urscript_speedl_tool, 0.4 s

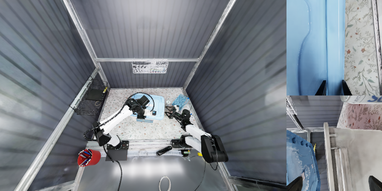R 236 734 407, -74 17 65, 13 99 -12, 92. L 15 657 308, 35 93 10, -14 16 -98, 20. Camera 902, 0 77 63, 100 0 0

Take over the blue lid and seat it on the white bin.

speedl(in_tool([-0.001, 0.001, 0.000, 0.00, 0.00, 0.00]), a=5) # right
rq_move(0) # right
speedl(in_tool([-0.016, 0.000, 0.020, 0.04, -0.01, 0.00]), a=5) # left
rq_move(255) # left
